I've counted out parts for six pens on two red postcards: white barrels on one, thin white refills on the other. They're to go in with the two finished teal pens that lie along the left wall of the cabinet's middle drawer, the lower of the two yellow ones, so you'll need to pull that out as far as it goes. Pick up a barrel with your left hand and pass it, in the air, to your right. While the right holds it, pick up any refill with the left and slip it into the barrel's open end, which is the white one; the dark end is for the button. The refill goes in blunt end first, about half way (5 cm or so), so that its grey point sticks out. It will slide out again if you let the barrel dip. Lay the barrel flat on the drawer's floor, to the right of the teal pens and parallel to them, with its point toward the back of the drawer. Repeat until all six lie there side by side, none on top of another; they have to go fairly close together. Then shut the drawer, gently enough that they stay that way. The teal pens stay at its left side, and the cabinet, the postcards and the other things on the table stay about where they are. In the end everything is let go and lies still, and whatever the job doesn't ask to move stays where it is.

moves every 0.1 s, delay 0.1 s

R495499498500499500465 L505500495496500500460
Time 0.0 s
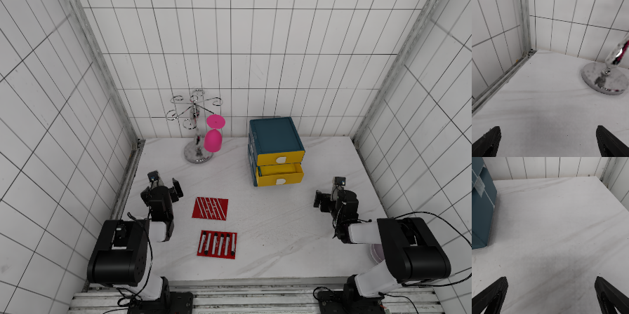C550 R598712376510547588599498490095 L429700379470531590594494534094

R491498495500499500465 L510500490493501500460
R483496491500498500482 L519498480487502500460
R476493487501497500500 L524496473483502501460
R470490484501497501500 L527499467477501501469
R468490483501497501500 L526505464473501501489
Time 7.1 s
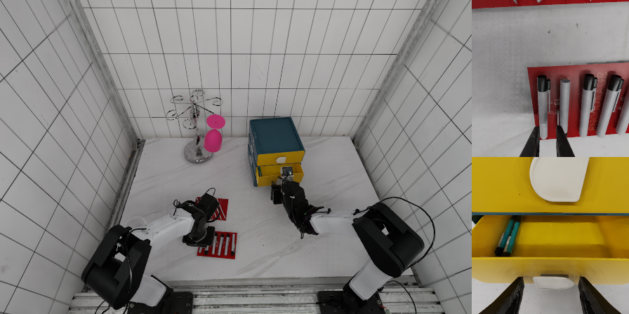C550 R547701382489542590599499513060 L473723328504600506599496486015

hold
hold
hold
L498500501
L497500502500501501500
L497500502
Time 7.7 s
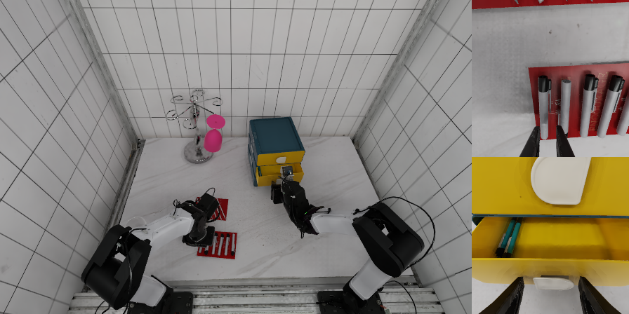C550 R547701382488541590599499513060 L472723328504600506599497487015

L498500501
hold
hold
hold
R501500500500500500468 L499505498497501501500
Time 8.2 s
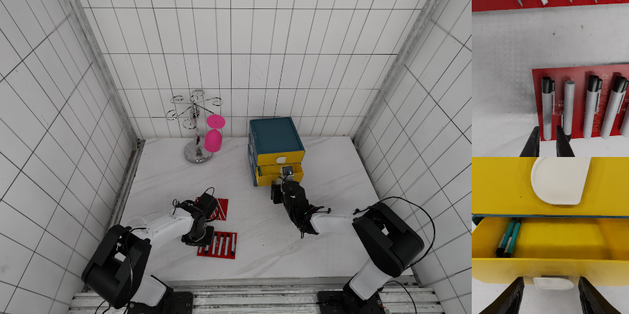C550 R547701382488541590599499513060 L472723328503600506599497486015

R501500500500500500468 L498511496495501503500
R500500500500500500483 L497514494493500503500
R499501499499500500491 L497513494493500503500
R500501490500500500491 L499507497496500502500
R501501482500500500491 L501503499
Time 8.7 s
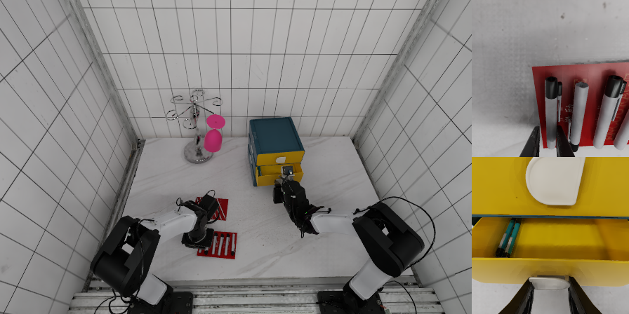C550 R547701383488541590599499513038 L470728326499600499599500486015

R504501467
R507502455
R506501464
R506501464
R506501465
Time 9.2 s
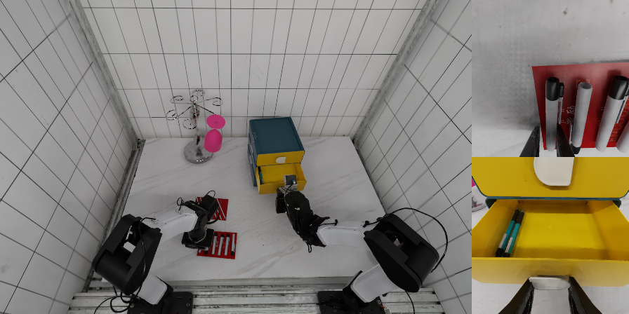C550 R549701372488541591599499514038 L470728326499600498599501486015

R506502466
R506502469
R505501473
R505502473
R505502477
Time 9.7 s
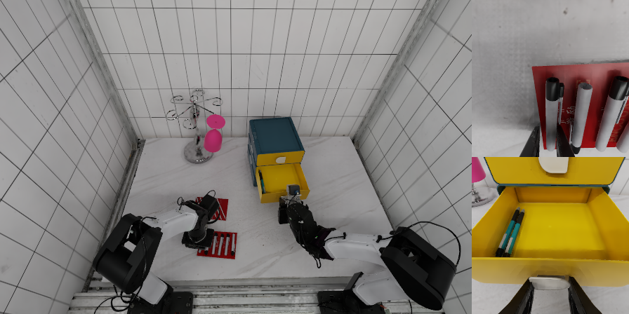C550 R550701363488540591599499514038 L470728326499600497599501486015

R505501481
R505501483
R505501484
R504501488
R504501488 L501500501500500499485
